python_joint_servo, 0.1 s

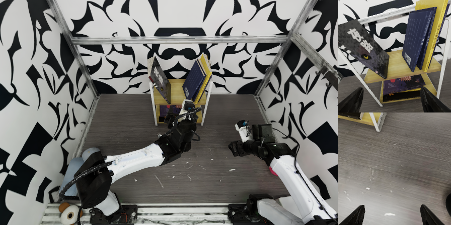R joints 3 57 46 -45 -7 -10, 265 -268 152, 54 15 -83, 27 -96 -1, 77. L joints -58 91 66 16 -57 6, 356 12 309, 100 -1 -9, -3 -97 -23, 80. Camera -120 67 891, 62 -1 -78, -1 -100 0
right.servo_j([0.059, 0.998, 0.801, -0.777, -0.126, -0.169])
right.gripper.move(0.077)
left.servo_j([-1.013, 1.588, 1.154, 0.285, -0.992, 0.106])
left.gripper.move(0.080)

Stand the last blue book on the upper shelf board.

right.gripper.move(0.076)
left.servo_j([-1.008, 1.528, 1.098, 0.292, -0.995, 0.093])
